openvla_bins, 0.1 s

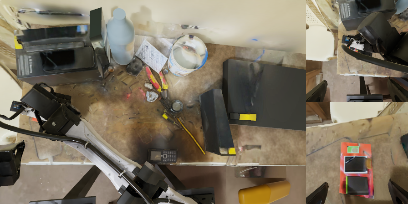R -355 42 616, -62 3 78, 16 -97 17, 92. L -319 92 349, -14 -34 93, 99 2 15, 92. Camera 701, 14 -14 -98

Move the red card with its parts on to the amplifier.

128 131 134 127 130 127 255 128 128 128 128 128 128 255
